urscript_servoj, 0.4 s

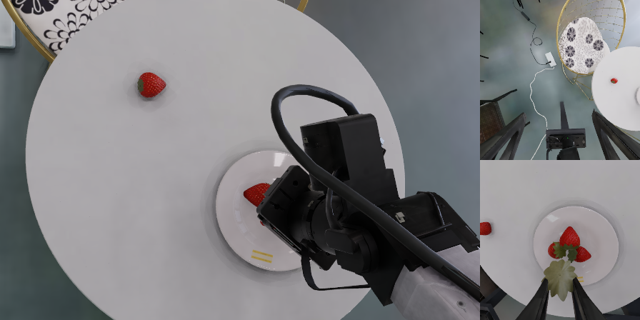R joints 34 70 39 -41 1 53, 205 -173 68, 27 16 -95, -29 -93 -24, 27. L joints 11 76 99 -85 7 12, 269 345 320, 49 -2 -87, -3 -100 0, 92. Camera -14 -7 700, 38 -15 -91, 27 -93 26
servoj([0.5982, 1.2133, 0.6794, -0.7211, 0.0245, 0.9218]) # right
rq_move(179) # right
servoj([0.1986, 1.3283, 1.7327, -1.4866, 0.1266, 0.2065]) # left
rq_move(0) # left

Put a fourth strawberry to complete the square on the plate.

servoj([0.5911, 1.2908, 0.6725, -0.6958, 0.0221, 0.9041]) # right
rq_move(180) # right
